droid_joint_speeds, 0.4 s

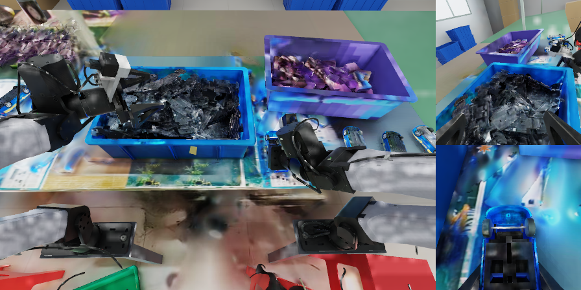R joints 39 66 16 -1 21 28, 236 -189 24, 68 9 -73, 7 -100 -6, 50. L joints -4 65 30 21 57 25, 293 150 214, 46 -87 -15, -88 -43 -21, 91. Camera -84 0 556, 54 -2 -84, -1 -100 1

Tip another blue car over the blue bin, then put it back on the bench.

[0.01, 0.01, 0.01, -0.01, 0.01, 0.02, 0.92, 0.00, 0.00, 0.00, 0.00, 0.00, 0.00, 0.00]
